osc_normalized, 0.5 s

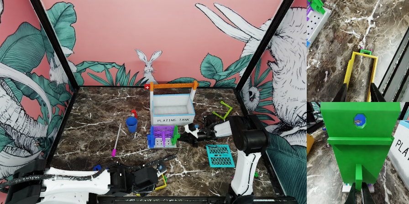R 314 -106 51, 0 97 -26, 100 0 0, 7. L 94 43 87, 34 -46 -82, -87 -49 -9, 34. Camera -136 48 887, 64 -1 -76, 0 -100 1

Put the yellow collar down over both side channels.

[0.000, 0.000, 0.000, 0.000, 0.000, 0.000, 1.00, -0.095, 0.074, -0.028, 0.013, 0.067, -0.126, 0.24]
